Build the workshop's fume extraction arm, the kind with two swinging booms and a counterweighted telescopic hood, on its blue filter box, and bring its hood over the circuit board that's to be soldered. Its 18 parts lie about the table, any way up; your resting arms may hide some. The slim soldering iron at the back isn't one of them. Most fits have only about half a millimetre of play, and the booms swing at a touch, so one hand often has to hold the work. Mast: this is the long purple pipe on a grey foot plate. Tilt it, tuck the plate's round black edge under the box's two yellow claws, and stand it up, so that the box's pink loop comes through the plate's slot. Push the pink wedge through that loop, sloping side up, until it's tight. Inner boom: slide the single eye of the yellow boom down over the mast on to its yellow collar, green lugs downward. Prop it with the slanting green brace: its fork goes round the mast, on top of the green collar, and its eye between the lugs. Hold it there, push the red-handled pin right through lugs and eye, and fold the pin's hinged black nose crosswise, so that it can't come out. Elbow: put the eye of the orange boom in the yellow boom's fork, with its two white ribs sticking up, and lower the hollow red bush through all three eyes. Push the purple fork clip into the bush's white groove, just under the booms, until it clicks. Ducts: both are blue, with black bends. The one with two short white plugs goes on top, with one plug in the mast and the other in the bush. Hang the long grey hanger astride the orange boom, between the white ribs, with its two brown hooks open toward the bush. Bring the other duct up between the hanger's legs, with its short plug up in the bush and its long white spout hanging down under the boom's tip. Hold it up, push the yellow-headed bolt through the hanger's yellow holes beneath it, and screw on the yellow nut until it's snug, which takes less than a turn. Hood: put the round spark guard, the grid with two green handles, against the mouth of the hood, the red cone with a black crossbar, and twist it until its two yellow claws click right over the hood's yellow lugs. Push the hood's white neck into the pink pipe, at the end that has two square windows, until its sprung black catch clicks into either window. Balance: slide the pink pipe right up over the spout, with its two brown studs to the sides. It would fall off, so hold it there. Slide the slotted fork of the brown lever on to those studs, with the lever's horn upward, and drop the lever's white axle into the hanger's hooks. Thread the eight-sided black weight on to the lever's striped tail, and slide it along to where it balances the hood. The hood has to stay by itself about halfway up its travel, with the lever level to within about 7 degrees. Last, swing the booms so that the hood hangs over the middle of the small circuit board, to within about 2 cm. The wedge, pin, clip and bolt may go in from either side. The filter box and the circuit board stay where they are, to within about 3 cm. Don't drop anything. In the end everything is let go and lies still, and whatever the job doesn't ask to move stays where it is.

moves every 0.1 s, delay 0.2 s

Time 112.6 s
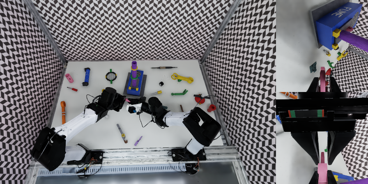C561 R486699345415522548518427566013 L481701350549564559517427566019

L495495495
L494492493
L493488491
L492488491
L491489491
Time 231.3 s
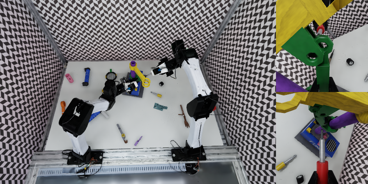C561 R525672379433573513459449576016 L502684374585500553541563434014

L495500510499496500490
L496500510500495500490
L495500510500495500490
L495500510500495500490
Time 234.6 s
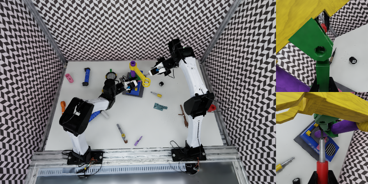C561 R521672379433574510454449573016 L500684376583500556543563435014

hold
R498500499
R497500499
R495499498
R495499498501499499490
R496499498
hold
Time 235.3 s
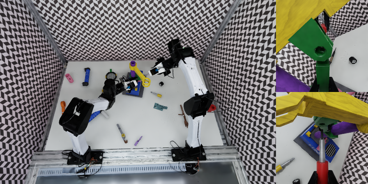C561 R521672379433574509454449573016 L500684376583501556543563435014

hold
R502501501
R500501500
R497501499
R495501498
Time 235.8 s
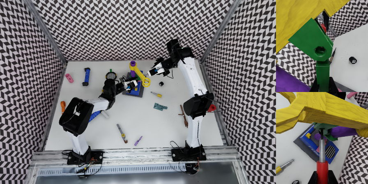C561 R519672378433573509454449572016 L500684376583501556543563435014

R494501497
R497502499
hold
hold
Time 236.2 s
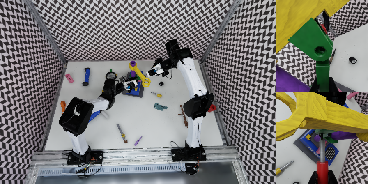C561 R518672377433574509453449572016 L500684376583501555543563435014

hold
hold
hold
hold
hold
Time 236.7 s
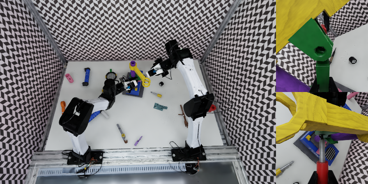C561 R517672377433574509453449572016 L500684376583501555543563435014

hold
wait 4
R498500498
R495500497
R493500495
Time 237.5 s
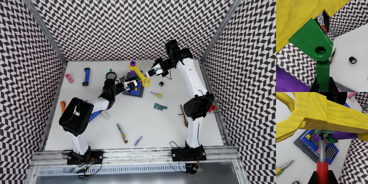C561 R518672377434574510453449572016 L500684376583501555543563435014

R492499495
R493499496
R494500497
R495500498
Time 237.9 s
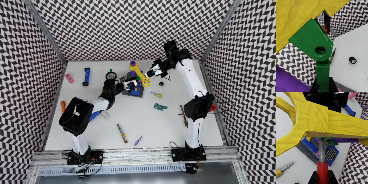C561 R516672376434574510453449572016 L500684376583501555543563435014

R495500498
R495500498
R495500498
R495500498
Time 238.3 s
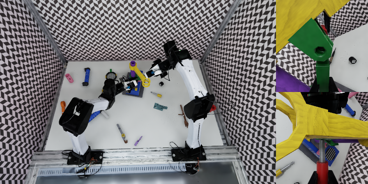C561 R516672375434575511453449572016 L500684376583501555543563435014

R495500498
R496500498
R496500498
R496500499
R496500499
R496500499
R496500499
R496500499
R497500499
R497500499
R497500499
R497500499
R497500499
R497500499
R497500499
R497500499
R497500499
R498500499
R498500499
R498500499
R498500499
R498500499
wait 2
R500500500499501501490
R501500500
R502500500499502501490
hold
R500500499
R498500498
R496500497
R495500497
